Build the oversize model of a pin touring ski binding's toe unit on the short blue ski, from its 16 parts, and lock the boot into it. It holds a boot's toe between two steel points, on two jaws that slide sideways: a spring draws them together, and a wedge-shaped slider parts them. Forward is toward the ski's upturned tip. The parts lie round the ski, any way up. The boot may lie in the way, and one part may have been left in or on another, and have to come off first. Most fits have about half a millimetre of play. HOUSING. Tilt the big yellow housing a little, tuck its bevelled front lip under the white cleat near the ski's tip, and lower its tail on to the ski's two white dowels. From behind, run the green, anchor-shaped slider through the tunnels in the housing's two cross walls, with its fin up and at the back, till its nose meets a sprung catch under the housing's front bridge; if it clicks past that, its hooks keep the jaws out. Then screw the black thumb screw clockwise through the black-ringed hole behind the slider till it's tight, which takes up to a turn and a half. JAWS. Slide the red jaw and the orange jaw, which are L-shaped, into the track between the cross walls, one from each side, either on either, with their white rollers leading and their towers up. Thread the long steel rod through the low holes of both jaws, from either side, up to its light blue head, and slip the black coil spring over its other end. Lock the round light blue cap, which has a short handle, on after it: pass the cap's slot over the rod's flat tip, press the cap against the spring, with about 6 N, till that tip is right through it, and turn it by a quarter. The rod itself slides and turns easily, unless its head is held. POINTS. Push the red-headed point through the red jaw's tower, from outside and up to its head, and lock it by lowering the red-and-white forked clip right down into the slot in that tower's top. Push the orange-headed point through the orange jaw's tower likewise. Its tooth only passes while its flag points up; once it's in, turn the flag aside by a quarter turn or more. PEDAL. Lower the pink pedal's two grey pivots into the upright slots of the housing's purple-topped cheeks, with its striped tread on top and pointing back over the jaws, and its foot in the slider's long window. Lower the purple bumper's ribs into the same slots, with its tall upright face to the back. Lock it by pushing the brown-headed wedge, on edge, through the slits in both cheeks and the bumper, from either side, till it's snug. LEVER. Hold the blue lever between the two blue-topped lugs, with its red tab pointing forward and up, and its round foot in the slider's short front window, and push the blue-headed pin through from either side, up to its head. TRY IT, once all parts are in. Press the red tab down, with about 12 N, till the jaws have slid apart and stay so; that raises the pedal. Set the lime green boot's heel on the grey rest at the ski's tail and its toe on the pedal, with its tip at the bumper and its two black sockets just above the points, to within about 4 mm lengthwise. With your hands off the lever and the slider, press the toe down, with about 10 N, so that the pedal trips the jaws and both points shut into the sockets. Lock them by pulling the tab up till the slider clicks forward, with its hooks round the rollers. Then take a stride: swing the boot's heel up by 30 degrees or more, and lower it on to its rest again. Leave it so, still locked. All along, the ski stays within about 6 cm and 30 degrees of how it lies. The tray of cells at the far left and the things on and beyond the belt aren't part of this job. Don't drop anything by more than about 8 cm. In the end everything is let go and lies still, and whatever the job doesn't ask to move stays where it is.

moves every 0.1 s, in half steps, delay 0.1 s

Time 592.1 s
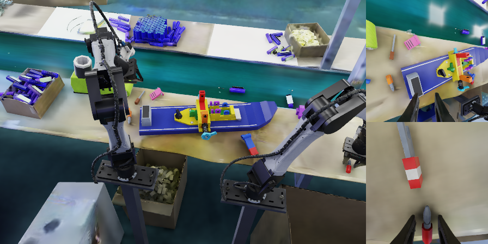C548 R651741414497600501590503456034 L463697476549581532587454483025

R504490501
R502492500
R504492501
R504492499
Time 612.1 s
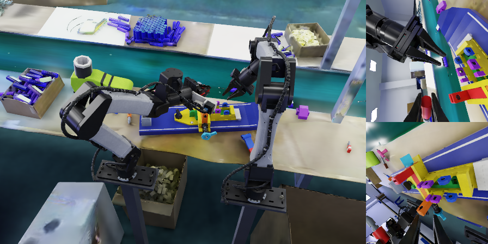C548 R542711470439579497573555459021 L527695468574530560488594468015

R507506507 L473512565424420479490
R505506503 L472516553431426482490
R504504499 L473518532454448489490
R504502499 L478518515471466496490
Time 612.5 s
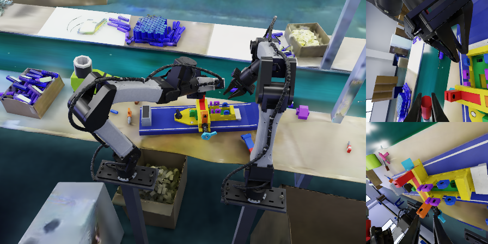C548 R543711471439579499573556460021 L526695476557544569514578439015

L481516505486480500490
L489506506492488501490
L493498507498492500490
L495496507498494502490
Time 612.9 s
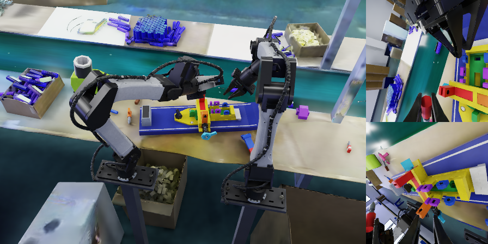C548 R543712471439579499573555460021 L524698476552549570518574435015

L497492507
L499492506
L501494504
hold
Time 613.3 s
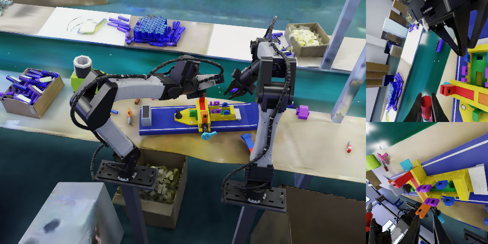C548 R543712471439580499573555459021 L524697477551549571519574435015

R498498498 L499502506491490497490
L500500514483482493490
L499498518474474490490
L497502519470470488490
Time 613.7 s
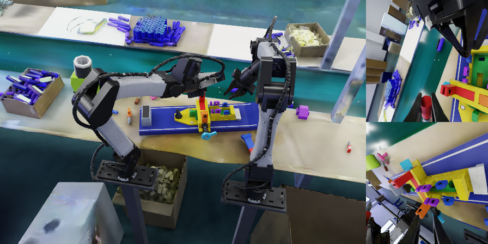C548 R543712471439580499573555459021 L524696479547553571527568432015

L491508518468470491490
L488514516466468491490
L486518516460464490490
L483518521456458489490
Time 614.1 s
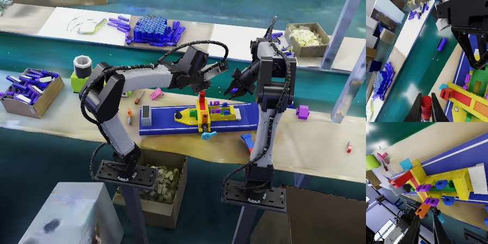C548 R543712471439580498573555459021 L526695482541560569539557427015

L480518527449450485490
L478520528443446484490
L476524528434440482490
L476528526426436481490
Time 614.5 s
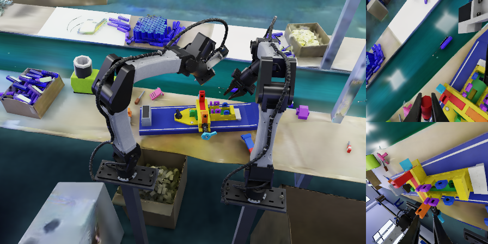C548 R543712471439580498573555459021 L525694490530572563562536430015

L477536520422434478490
L477542512418432478490
L476552502414432479490
L477554497412432479490
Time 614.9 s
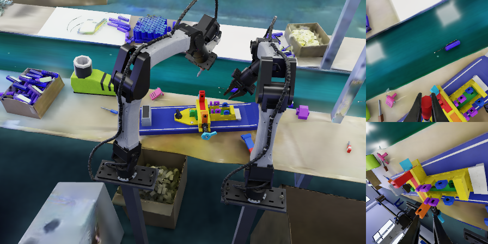C548 R543712471439580498573555459021 L524695499522586545586505449015

L478560489412432477490
L481564481410432477490
L484570472418440480490
L489572469427446483490
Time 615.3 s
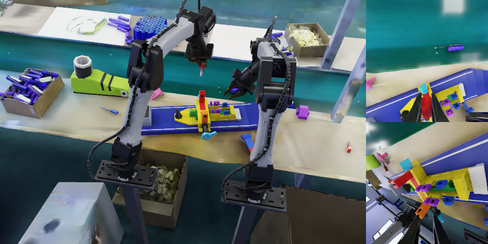C548 R543712471439580498573555459021 L523702504523595520597480484015

L491572465446466488490
L494566473465480493490
L497560480477492495490
L498560488486496498490
